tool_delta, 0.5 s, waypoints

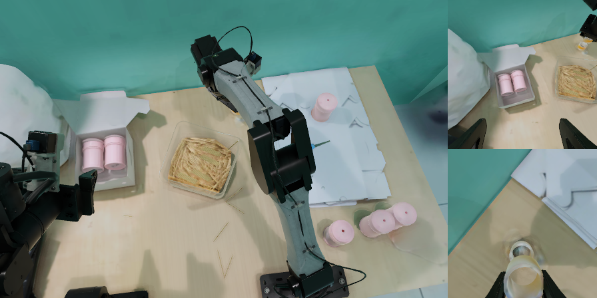R 36 773 487, 28 91 32, 75 0 -67, 37. L -274 553 191, 4 65 76, 99 6 -11, 81. Camera 849, 0 92 40, 100 0 0

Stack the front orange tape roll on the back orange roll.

R493496524500499499495 L500500500500500500501
